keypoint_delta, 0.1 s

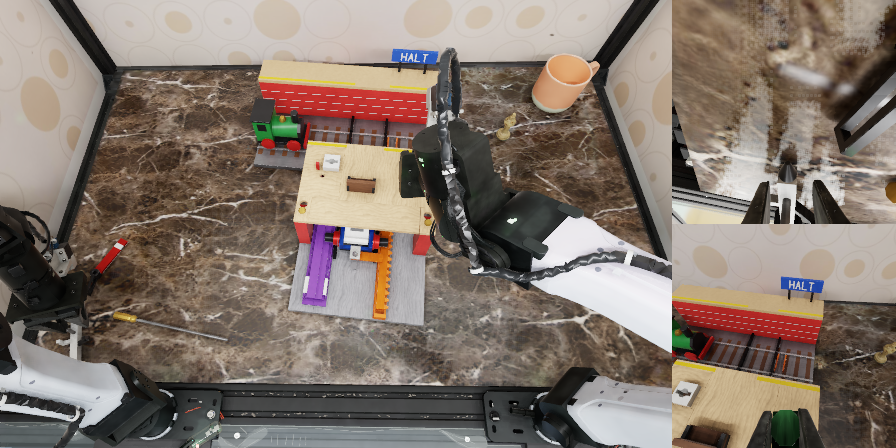R 118 484 360, -6 48 88, 100 -1 7, 18. L -468 679 146, -3 95 -31, 95 12 29, 28. Camera 702, -2 90 44, 100 3 0

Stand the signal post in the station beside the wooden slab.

R500500500518500501482500499 L496504501494500501503500503
